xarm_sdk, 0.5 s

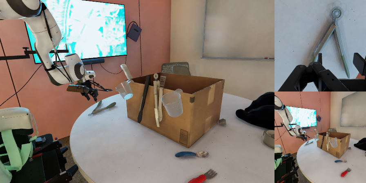R 479 462 113, 29 21 -94, -57 82 1, 60. Camera 233 -560 460, 50 81 -29, 84 -54 -5
arm.set_servo_cartesian([478.8, 462.0, 113.5, 179.5, 20.7, -145.4])
arm.set_gripper_position(578)

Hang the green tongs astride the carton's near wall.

arm.set_servo_cartesian([467.6, 462.0, 93.6, 180.0, 23.6, -147.7])
arm.set_gripper_position(582)
